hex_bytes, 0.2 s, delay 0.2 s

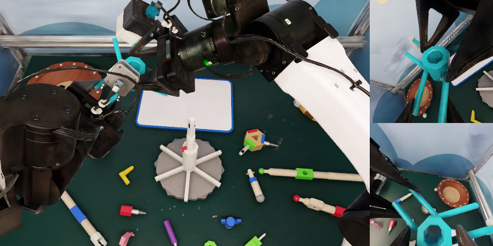R -75 326 318, -89 45 9, -3 -25 97, 55. L -126 340 276, 16 33 93, 73 59 -34, 42. Camera 703, 1 84 54, 100 -1 0

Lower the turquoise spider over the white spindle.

8008008008008008006B2800800800800800800FFF
